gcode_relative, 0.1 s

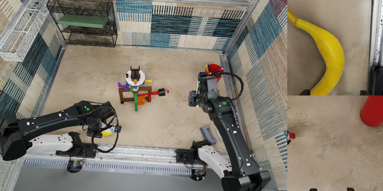R 238 -267 222, 61 0 -79, 1 -100 0, 30. L 92 190 81, 6 -1 -100, -99 10 -6, 53. Camera -184 -28 946, 49 1 -87, 6 -100 2

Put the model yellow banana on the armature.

T1 G91 G1 X-0.6 Y-0.7 Z-1.1 A-0.2 B0.2 C0.0 S30.8
T2 G91 G1 X1.5 Y-1.0 Z-7.7 A-0.1 B0.5 C0.0 S53.5
